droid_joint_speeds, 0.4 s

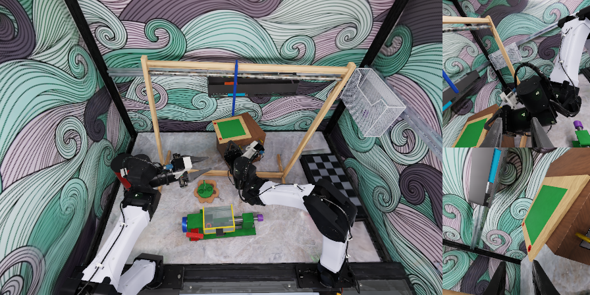R joints 48 109 65 42 39 67, 431 20 246, 99 15 -2, 5 -41 -91, 25. L joints -7 58 43 24 67 18, 247 113 368, 26 -96 6, -86 -26 -44, 30. Camera -128 68 888, 65 0 -76, -1 -100 0

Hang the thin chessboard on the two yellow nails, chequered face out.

[0.12, 0.41, 0.33, -0.04, 0.33, 0.45, 0.72, 0.00, 0.00, 0.00, 0.00, 0.00, 0.00, 0.68]
